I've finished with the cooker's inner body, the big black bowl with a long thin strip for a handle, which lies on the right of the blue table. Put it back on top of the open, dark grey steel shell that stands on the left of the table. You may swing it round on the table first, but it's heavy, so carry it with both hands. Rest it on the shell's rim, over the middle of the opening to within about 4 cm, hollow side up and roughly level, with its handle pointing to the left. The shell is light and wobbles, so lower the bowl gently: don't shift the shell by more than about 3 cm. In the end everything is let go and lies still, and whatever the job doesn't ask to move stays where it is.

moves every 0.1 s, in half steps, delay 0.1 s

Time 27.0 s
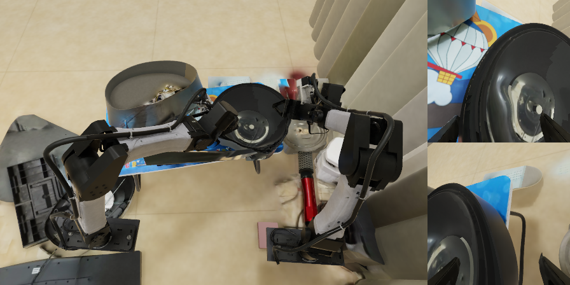C562 R566694392447558561583549525084 L511687371523572566588456517085

R494504499 L490574477478502502500
R494502499 L488576477476502502500
R494502499 L486576477476502504500
R494502499 L488576475476502504500
R494502499 L488576475476502504500
R494502499 L488576475478502504500
R494502499 L486576477476502504500
R494502499 L486576477476500504500
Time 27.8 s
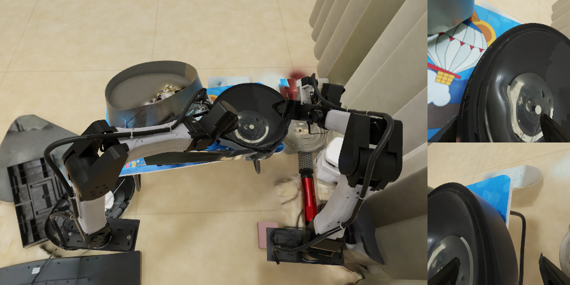C562 R566694392447558562583550525084 L511686371524571566588456516085

R494502497 L486576477476500504500
R496502498 L488576475478502504500
L488574477478502504500
L486574477478500504500
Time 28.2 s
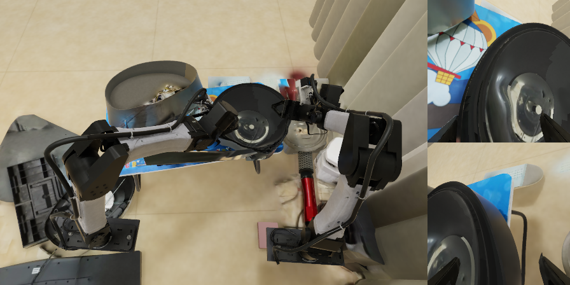C562 R565695391446558561583551524084 L511686371524571566588456516085

R500500500 L500500500500500500500
hold
L502504498
L505508493494502497500
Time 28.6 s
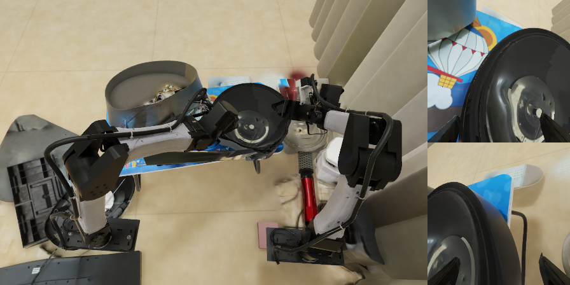C562 R565695391446558561583551524084 L510686372521570568589457516085

L505512490492504497500
L507512489492504495500
L505512490492504495500
L505514490492504497500
L501536484486504497500
L496558480478504498500
L490578475472504500500
L485594471468502501500
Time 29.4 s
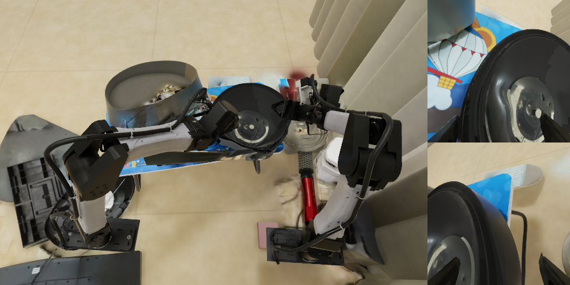C562 R565695391446558561583551524084 L511685372523570568589456516085

L483596471470502503500
L479606470468500507500
L473610470468500507500
L473600472470500507500
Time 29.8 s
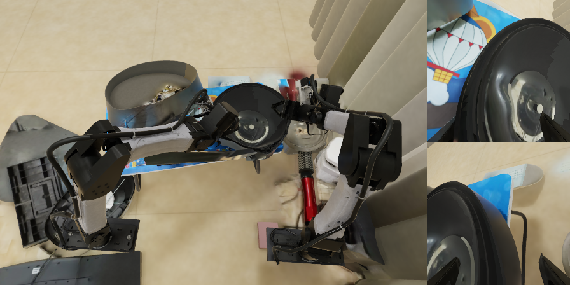C562 R565695391447558561583551524084 L512689370524573564589457516085

L474590474474498506500
L476578478476498506500
L474576480476498506500
L474576480478498506500
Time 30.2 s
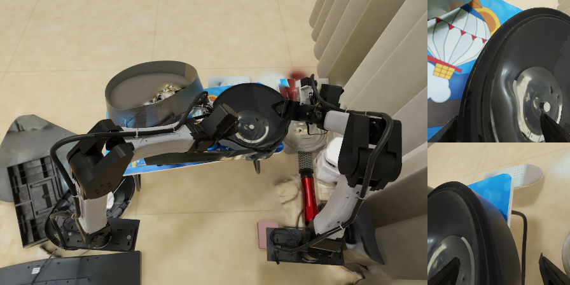C562 R565695391447558561583551524084 L512691369524574563589457517085

L481554486484498503500
L485532491490498503500
L485534489490498503500
L485534489490498503500
L485536489488498503500
L485536489488498501500
L485536489488498501500
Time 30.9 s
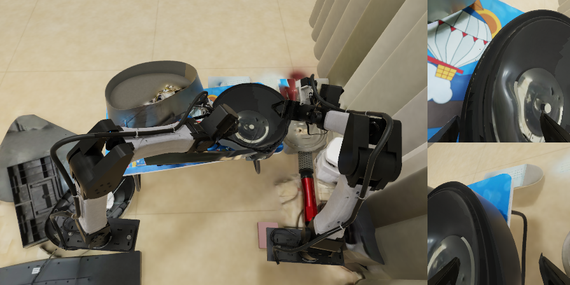C562 R565695391447558561583551524084 L511691370523574563589458517085

L485536489488498501500
L485536489488500501500
L487536489488500501500
L487536487488500501500
L487536487488500501500
L487536489488500501500
L487536489488500501500
L487536487488500501500
R500500500500500500460 L487536487488500501460
R500498500500500500460 L487536489488500501460
R500498500500500500460 L487536489488500501460
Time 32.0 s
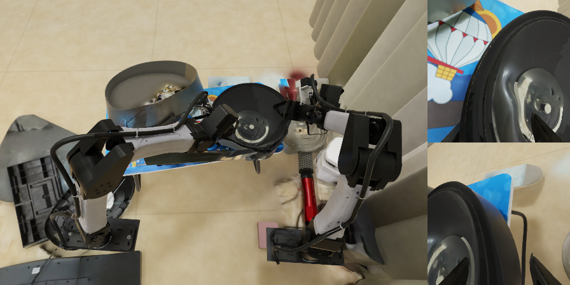C562 R564694391446558561582551525045 L510691370521574564589459518046

R504500502500502498460 L493530489488500497460
R506500501500502498460 L501526490490502495464
R508500501500502498460 L501526490490502495464
R506500501500502498460 L501526490490502495464
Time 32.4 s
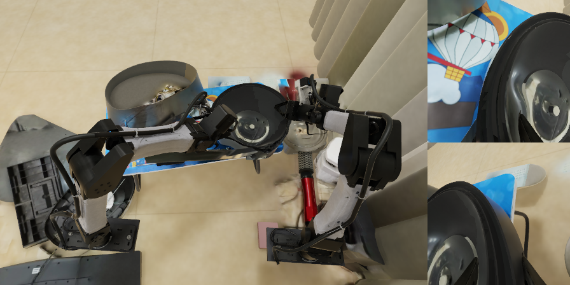C562 R564694391445557561582551525043 L509692370520575563590460519037

R506500501 L501526490490502495490
R507476505502502500490 L501510494492502497490
R507452507506502499490 L504492498496502498490
R507422513510502501490 L508472499500502500490
R506394518514502503490 L510452505504502500490
R506376522518502504490 L513440509506502499490
R507360530524502504490 L515430513512502501490
R505360534526502504490 L515432515514502499490
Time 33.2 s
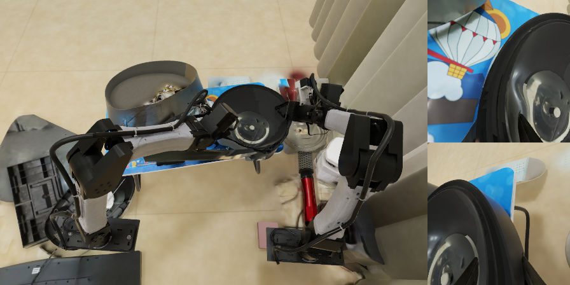C562 R564694389445561557582553522043 L509691369518578560590462521036

R503362538530502503490 L516436517516502499490
R504362540532500503490 L514438517516502499490
R502362540533500505490 L514438517516502499490
R502362540534500503490 L516438517516502499490
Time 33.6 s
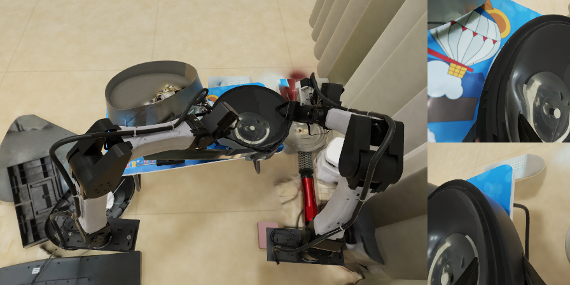C562 R564694389446562557582553520043 L509691369518578560590463521036

R502362540534500503490 L516438517516502499490
R502362540534500503490 L516438517516502499490
R502362540534500503490 L516438517516502499490
R504362540534500503490 L516438517516502499490
R502368540532500503490 L515440515516504499490
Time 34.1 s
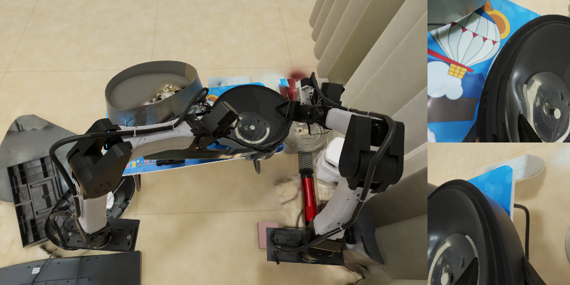C562 R565692389446561558582552521043 L509690370518577561590462521036

R501382534529500506490 L513448511514504499490
R498396528525500506490 L510456505510506499490
R498400524523500508490 L510458503510506499490
R498400524523500508490 L510458503510506499490
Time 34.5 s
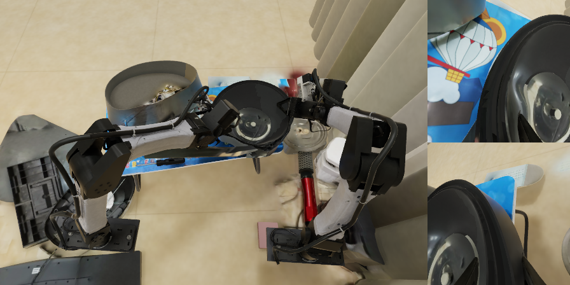C562 R565690391447560560583551523043 L509688371518576563590461521035

R498400524523500508490 L510458503508506499490
R498400524523500508490 L510458503508506499490
R498400524523500508490 L510458503510506499490
R496404524521500508490 L510458501508506499490
R492414521519498508490 L510462499508506501490
R491434515513498509490 L507470493504508504490
R491452509507498509490 L507482489500510504490
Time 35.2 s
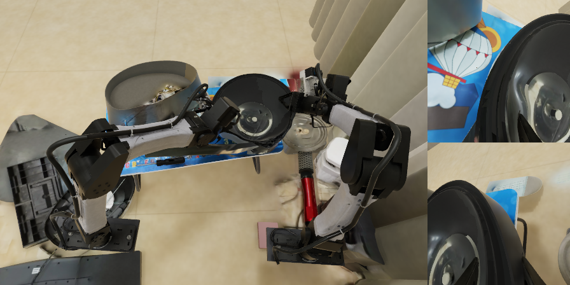C562 R566683393448556564584548526042 L510684373518572567588458521035

R491462507505498510490 L507488487501510506490
R493462507505498510490 L507488487501510506490
R492462505505498510490 L507488487501510506490
R492464505505498510490 L507488487501510506490
R490464505505498510490 L507488487501510506490
R490464505505498510490 L507488487501510506490
R490464505505498510490 L509488487500510504490
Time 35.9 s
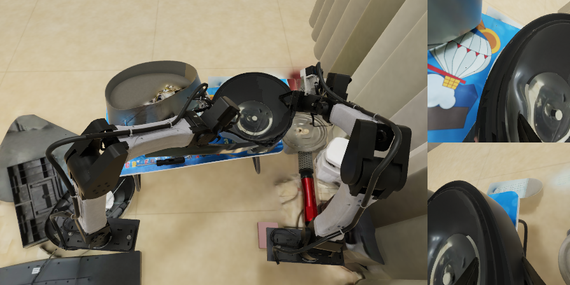C562 R565682393447556564583549526042 L509684373518572567589459521035

R493464507507498509490 L509490489500510504490
R495464507507498507490 L511492489500510504490
R493466507507498507490 L511494489500510504490
R493466507507498507490 L511494489500510504490
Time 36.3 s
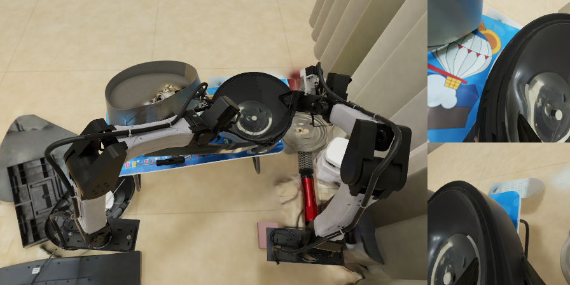C562 R565682393447556563583550526042 L509684373518572567589459521035

R495466507507498507490 L511494489500510502490
R495466507507498507490 L511494489500510502490
R493466507507498507490 L511494489500510504490
R493466507507498507490 L511494489500510504490
R493466507507498507490 L511494489500510504490
R495466507507498507490 L511494489500510502490
R495458507507500507490 L511486489500510504490
R495452507505500506490 L511478491498510502490
R497438506505500506490 L511460493498512502490
R499426508505502506490 L512450495498512502490
R499412506505504506490 L510432499496514502490
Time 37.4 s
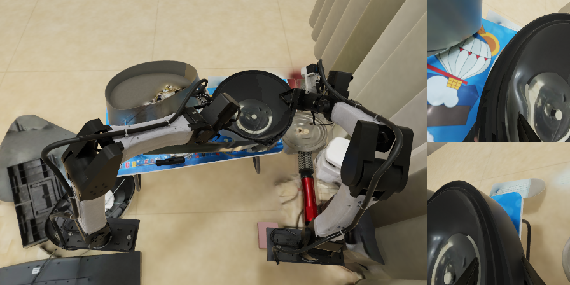C562 R565678393446556563582551526042 L509679373517573566589460521035

R499404506502504504490 L510422501496514502490
R501390506502506504490 L508406505496516500490
R501382506504508502490 L507396507496518498490
R498374504504512502490 L501386512496522498490
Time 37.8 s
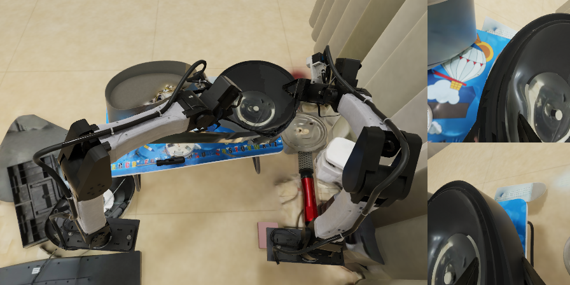C562 R565664393447557563582553522042 L509664374518575564590462519035

R496374502504516500490 L495380516498524496490
R484382501504520496490 L482386526497530492490
R478392500503526494490 L471398531497534490490
R464426503503526492490 L457428532495534490490
